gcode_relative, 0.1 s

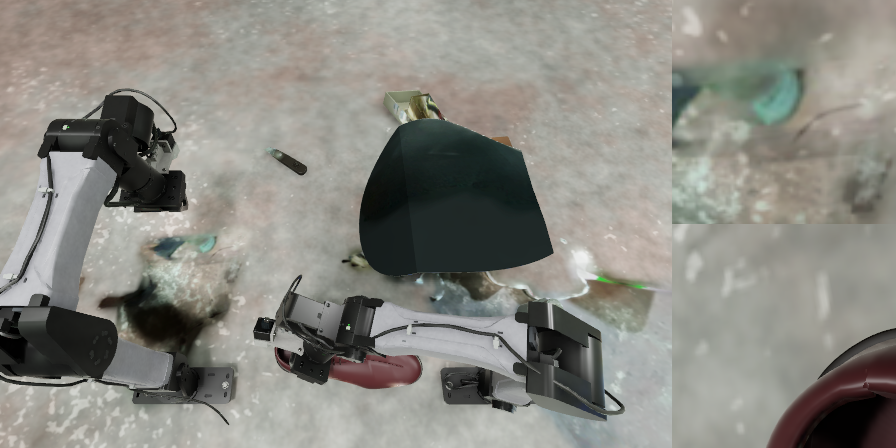R 33 79 100, -29 48 -83, 90 -16 -40, 8. L 321 321 222, 16 0 -99, 1 -100 0, 36. Camera -6 2 815, 43 0 -90, 0 -100 0

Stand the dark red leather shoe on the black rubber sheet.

T1 G91 G1 X0.2 Y0.4 Z-0.9 A-0.2 B0.0 C0.0 S0.0
T2 G91 G1 X0.0 Y0.0 Z0.0 A0.0 B0.0 C0.0 S36.0
